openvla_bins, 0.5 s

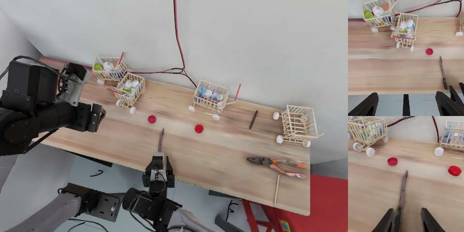R -46 155 677, 2 -68 73, 100 1 -2, 40. L -234 -16 521, 14 -12 98, 97 24 -11, 81. Camera 751, 0 -36 -93

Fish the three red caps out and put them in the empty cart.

158 109 133 100 127 107 130 160 162 153 148 126 121 192
